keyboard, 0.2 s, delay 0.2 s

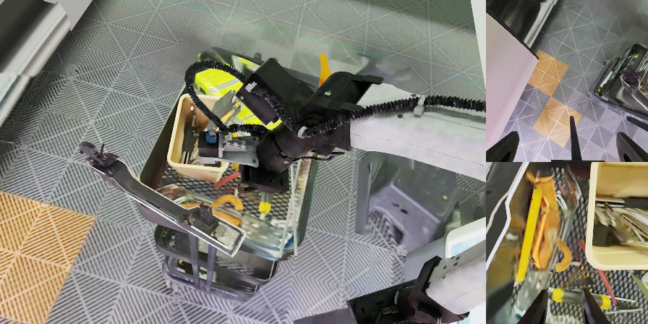R 73 534 252, -34 94 -1, 3 2 100, 34. L -325 317 140, -12 87 48, 96 -1 27, 94. Camera 639, 12 88 47, 99 -13 0

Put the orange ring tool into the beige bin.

R> f5 w1
